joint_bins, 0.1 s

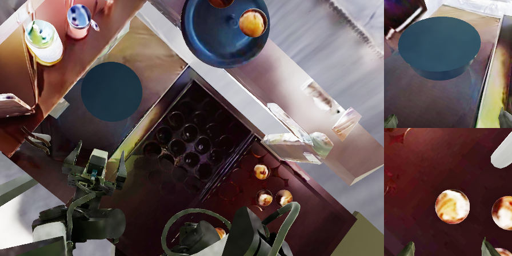R joints -23 163 26 70 25 44, 180 -383 48, 17 -52 -84, -95 -30 0, 60. L joints -63 168 71 45 -54 -45, 311 -77 60, 89 5 -45, 5 -100 -1, 92. Camera 362 -105 962, 7 -17 -98, 31 -93 19

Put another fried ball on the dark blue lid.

128 128 128 129 128 127 166 128 128 128 128 128 128 255
